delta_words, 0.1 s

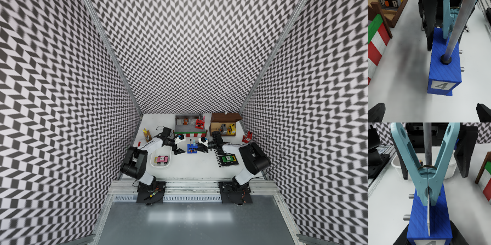R 92 780 376, -96 29 -1, 0 2 100, 34. L -15 775 387, 84 54 3, 8 -7 -99, 105. Camera 896, -1 77 63, 100 1 0

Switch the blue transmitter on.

R tipaway 0 close 34 L left 1 down 13 away 6 tipnear 2 ccw 2 tipright 2 open 1
